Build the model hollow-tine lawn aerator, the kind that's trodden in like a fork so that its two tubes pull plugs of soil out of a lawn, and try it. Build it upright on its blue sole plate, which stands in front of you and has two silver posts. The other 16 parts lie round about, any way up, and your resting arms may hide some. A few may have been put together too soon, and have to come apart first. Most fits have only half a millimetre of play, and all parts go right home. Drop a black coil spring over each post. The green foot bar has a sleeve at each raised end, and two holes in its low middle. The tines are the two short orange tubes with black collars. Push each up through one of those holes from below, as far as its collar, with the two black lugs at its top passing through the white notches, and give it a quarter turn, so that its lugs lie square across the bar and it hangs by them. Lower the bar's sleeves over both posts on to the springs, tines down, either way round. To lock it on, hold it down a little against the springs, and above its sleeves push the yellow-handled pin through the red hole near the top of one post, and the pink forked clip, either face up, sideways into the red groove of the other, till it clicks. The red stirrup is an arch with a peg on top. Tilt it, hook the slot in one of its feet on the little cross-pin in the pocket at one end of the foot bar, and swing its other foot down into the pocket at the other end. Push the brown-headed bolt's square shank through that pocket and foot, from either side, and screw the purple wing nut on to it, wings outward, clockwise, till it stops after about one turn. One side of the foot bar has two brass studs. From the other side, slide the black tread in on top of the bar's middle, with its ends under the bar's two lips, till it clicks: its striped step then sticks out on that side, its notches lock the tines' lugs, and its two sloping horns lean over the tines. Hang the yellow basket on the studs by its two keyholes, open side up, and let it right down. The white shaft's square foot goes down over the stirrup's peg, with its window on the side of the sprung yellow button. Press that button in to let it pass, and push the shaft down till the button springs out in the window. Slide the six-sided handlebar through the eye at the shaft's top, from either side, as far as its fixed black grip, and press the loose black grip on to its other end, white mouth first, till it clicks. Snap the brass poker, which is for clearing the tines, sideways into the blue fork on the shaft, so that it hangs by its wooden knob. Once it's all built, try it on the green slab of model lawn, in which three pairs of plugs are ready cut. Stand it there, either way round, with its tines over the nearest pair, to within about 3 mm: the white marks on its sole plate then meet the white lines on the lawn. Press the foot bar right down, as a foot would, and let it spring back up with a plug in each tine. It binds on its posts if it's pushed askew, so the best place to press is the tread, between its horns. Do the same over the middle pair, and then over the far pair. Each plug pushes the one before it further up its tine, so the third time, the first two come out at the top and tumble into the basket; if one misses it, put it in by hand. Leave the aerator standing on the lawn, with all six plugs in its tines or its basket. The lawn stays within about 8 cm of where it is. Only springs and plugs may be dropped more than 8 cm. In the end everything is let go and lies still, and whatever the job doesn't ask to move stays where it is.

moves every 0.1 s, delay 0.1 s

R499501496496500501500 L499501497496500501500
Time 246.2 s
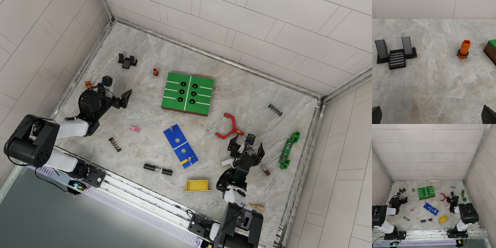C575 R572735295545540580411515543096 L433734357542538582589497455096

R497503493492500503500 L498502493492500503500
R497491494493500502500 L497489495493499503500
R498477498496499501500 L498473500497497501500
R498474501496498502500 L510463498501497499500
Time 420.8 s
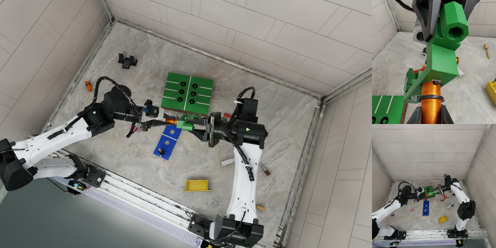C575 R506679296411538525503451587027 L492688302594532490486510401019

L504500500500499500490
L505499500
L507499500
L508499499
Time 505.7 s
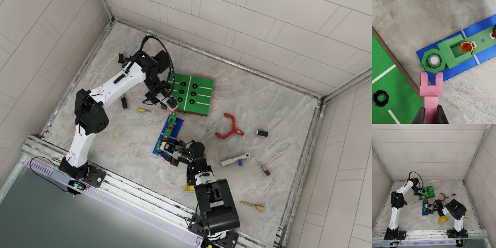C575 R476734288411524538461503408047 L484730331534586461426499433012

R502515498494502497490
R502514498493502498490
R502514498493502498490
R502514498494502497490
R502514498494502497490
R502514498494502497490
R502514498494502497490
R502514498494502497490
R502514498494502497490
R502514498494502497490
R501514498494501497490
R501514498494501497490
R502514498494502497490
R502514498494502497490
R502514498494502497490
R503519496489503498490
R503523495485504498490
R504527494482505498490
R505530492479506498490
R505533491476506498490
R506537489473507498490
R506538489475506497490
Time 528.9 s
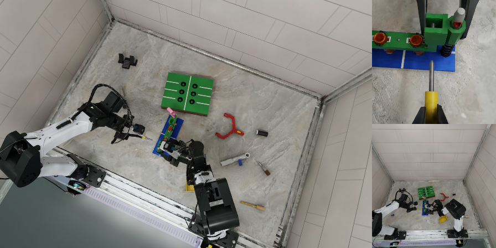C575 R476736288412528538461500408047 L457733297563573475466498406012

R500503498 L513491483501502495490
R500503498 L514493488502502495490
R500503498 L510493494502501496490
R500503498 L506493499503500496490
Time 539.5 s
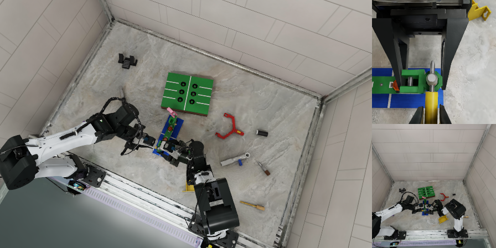C575 R476739287412530537460496409055 L470730288566570474462501408026

R497483507510498502500 L498502499
R497484506510498502500 L498503499
R497484506510497502500 L498503499
R497484506510497502500 L498503499
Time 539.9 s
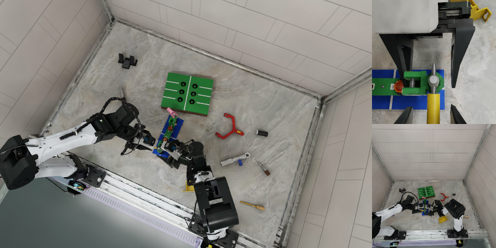C575 R477741286413533537459491409063 L470730288567570474462502408037

R497484506510497502500 L498503499
R496484506510497501500 L498503499
R496484506511498501500 L498503499
R497484506511498501500 L498502499
R497484506510498501500 L498502499
R497484506510497502500 L498502499
R497484506510497502500 L498502499
R497484506510497502500 L498502499
R496484506511497501500 L498502499
R496484506511498501500 L498502500
R497484506511498501500 L499501500
R497484506510497502500
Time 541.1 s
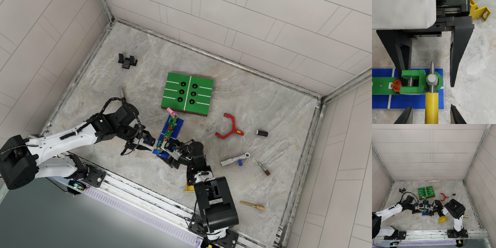C575 R477741286413533537459491409064 L470731288566570473462501408037

R497484506510497502500
R497484506510497502500
R506482502511500501500 L493493504502497498500
R515479498510503501500 L486486508504494495500
R523481494509504500496 L482480508506493493500
R527482496508505499495 L482475511508492491500
R522481506510502498484 L490481509506495493500
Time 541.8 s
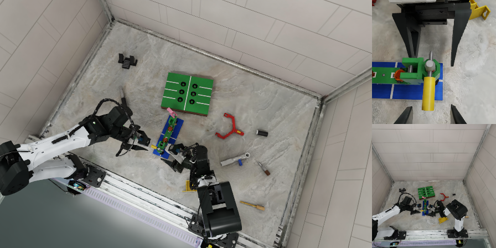C575 R484748279417542537451478416060 L465727289571567480467506406037

R515465524520500499487 L495491506504497497500
R511458533526499498486 L499496504
R510457537527498497492 L499498503
R511456540528498495495 L499497503
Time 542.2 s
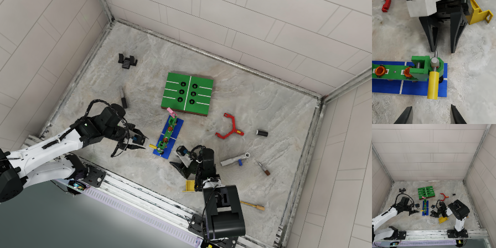C575 R490751277421549537445471422042 L464725289573566482469509405037

R512456541527499494500 L500497503
R513455542527499492500 L500497503
R514453542527500490500 L500497503
R516451543527500488500 L500497502
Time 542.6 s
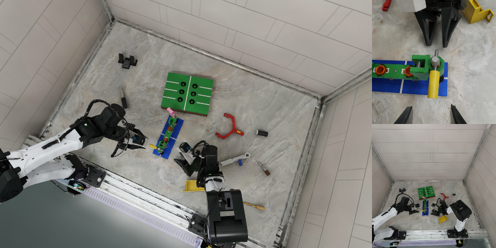C575 R495751280426555538440471425040 L464725290573567483469509405037

R518450544527499487500 L500498502
R522452547525499484500
R525455550523499481500
R532460552520498476500
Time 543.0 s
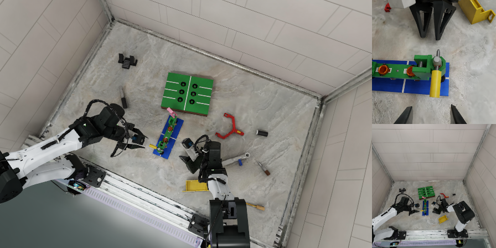C575 R501750283436567539433477430040 L463725290573566484470510405037

R539464555516497472500
R545466562514495469500
R549471566511493468500
R546476563509491471500
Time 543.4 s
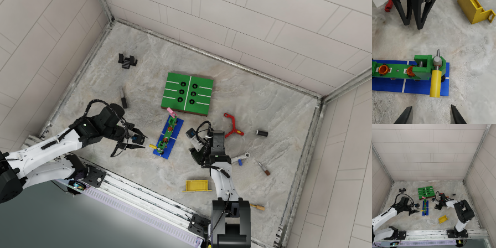C575 R513749291457583535426490433040 L463725290573566484470510405037

R544477558509490474500
R538476551509489478500
R535474548510488480500
R533474545509487481500
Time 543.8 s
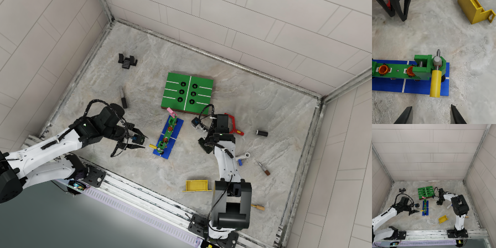C575 R526751298478595520427497432040 L463725290573566484470510405037

R533474543508486482500
R533474543508486483500
R532474543508486484500
R530474541508486486500
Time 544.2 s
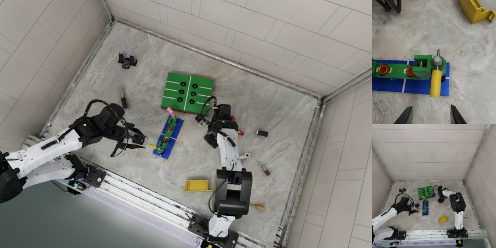C575 R536751300493600507431500428040 L463725290573566484470510405037

R529475540508486487500
R528475538507485488500
R528476537507485489500
R528476535506485489500
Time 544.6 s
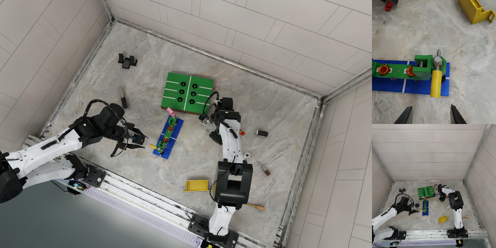C575 R544751301506600494436499423040 L464725290573566484470510405037

R528476533505485490500
R528476531504484490500
R528476531504484490500
R528477529503484491500
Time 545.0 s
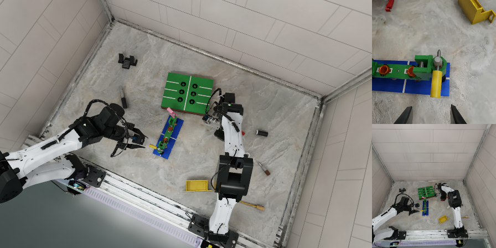C575 R551749300516597482442495419040 L464725290573566484470510405037

R529477529502484491500
R525479534506486494500
R521482538509488496500
R514484538513490498500
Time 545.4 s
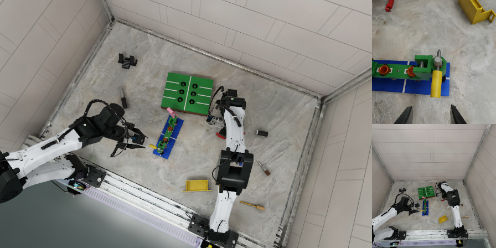C575 R558747300526592472448490415040 L464725290573566484470510405037

R509485537515491499500
R505486535516492501500
R504487536516492501500
R504487537517492502500
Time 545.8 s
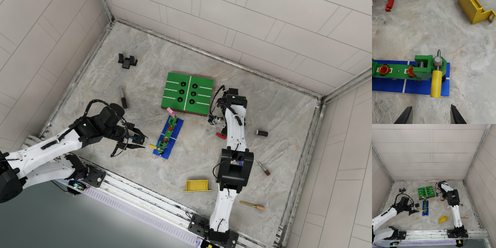C575 R560746300529591470449488415040 L464725290573566484470510405037

R504487537517493501500
R503488536517494501500
R503489533516495501500
R502491527513496501500
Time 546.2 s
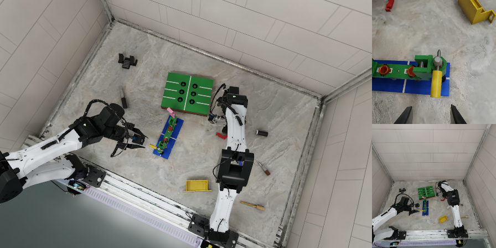C575 R560745303529592475453491412040 L464725290573566484470510405037

R502492521511498500500
R501492516509499500500
R500495511506500500500
R500498505503501500500
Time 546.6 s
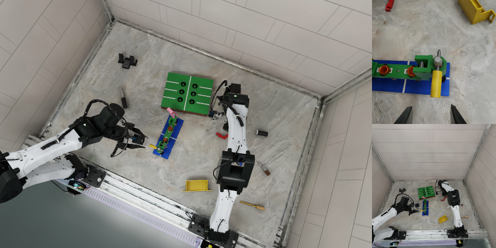C575 R561743308530594484456499410040 L464725290573566484470510405037

R500502502
R500503499
R500502498
R500502498
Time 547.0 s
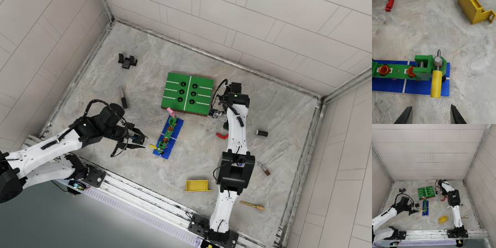C575 R561742309529595486456501410040 L464725290573566484470510405037

R500502498
R500502498
R500502498
R500502498
R500502498
R500502498
R504511502501499499500
R507520505503497499500
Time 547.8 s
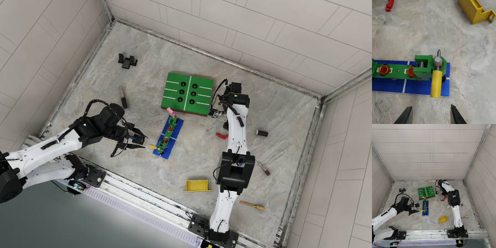C575 R561742309529595487455501411040 L464725290573566484470510405037

R509526501502497499500
R508527498500498500500
R507520498
R505517498499498500500
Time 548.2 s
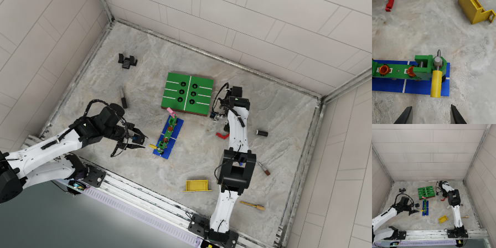C575 R563749308529595486455501411040 L464725290573566484470510405037

R502514497
R501509499
R500509498499497500500
R500509498498497500500
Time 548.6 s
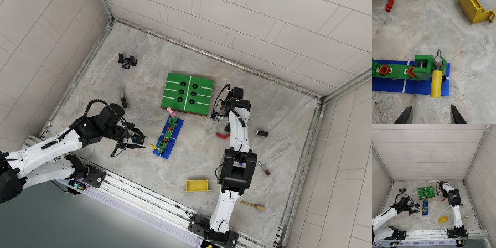C575 R564751308529595487454502411040 L464725290573566484470510405037

R500508497498497500500
R500506498
R500506498
R500504498
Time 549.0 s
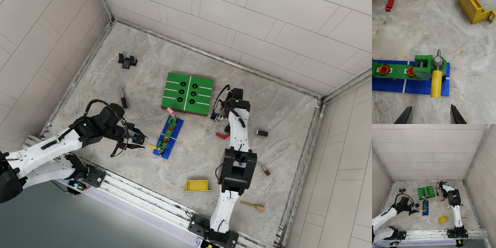C575 R564752308529595487456501410040 L464725290573566484470510405037

R500502500
hold
hold
hold
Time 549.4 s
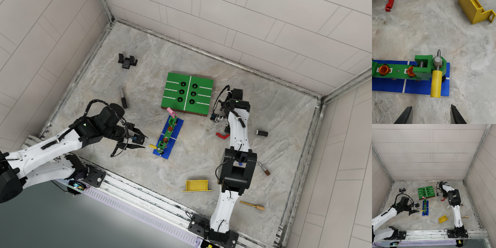C575 R564752307530595487457501410040 L464725290573566484470510405037

hold
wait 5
R500501499500501501461
R500501499500501501461
R500500500500500500480
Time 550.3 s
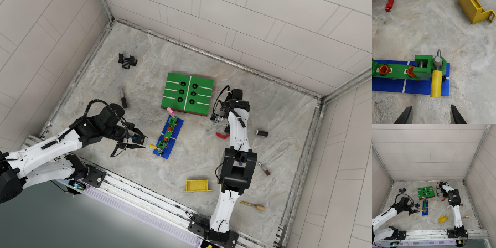C575 R564753307530595487457501410022 L464725290573566484470510405037

R499500500500500500480
R500501500500501500480
R500500500
hold
R500500500
hold
R500500500500500501519
R500500500500500501519
R500500500500500500516
hold
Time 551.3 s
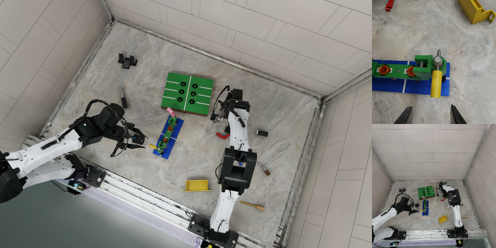C575 R564753307530595486457500410039 L464725290573566484470510405037

hold
hold
R495487492496501501500
R491476483492502502500
R489462491495502501500
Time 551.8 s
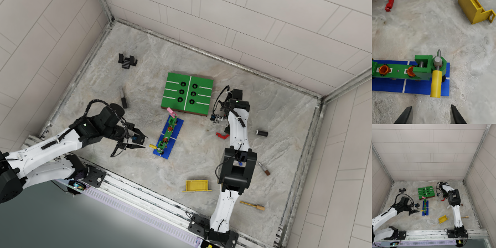C575 R564752306529594484456499410039 L464725290573566484470510405037

R489454500499501501500
R491457508503500500500
R491464511504500499500
R492478505
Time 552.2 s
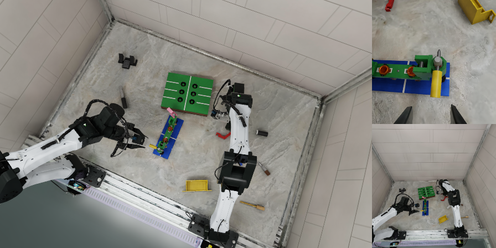C575 R563741308529594484455499411039 L464725290573566484470510405037

R494487500
R495495497
R496497497
R496497499
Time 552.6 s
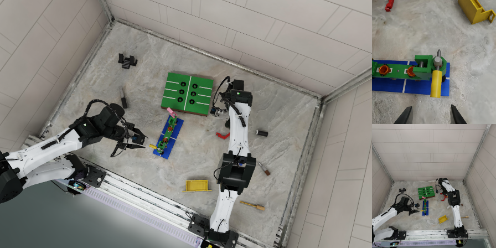C575 R562737309530594485455500411039 L464725290573566484470510405037

R496497500
R496498500
R497498501
R499498501
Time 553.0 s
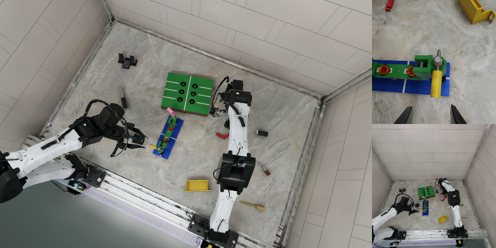C575 R561737309530594485455500411039 L464725290573566484470510405037

R500498501
R501498500
R501498501
R501498501
R501498501
R501498500
R501498500
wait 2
R492502503503501500500
R483505505505503500500
R471509502504502500500
R462509500503500501500
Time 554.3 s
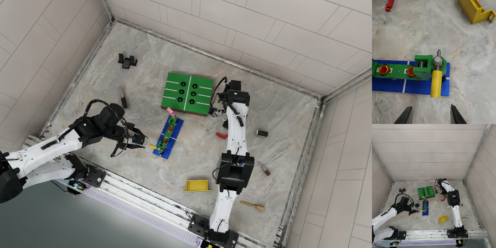C575 R559739308530594484454500411039 L464725290573566484470510405037

R462506499503499501500
R466505499504500501500
R472504498504501500500
R474505497504501500500
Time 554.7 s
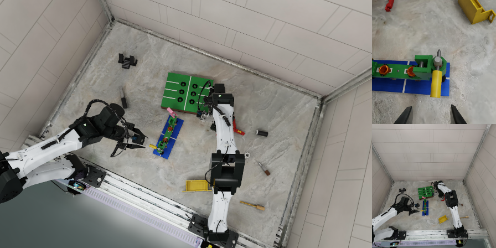C575 R547742307529594484456499410039 L464725290573566484470510405037

R477504496503500500500
R479503494502499500500
R487500497
R494498499
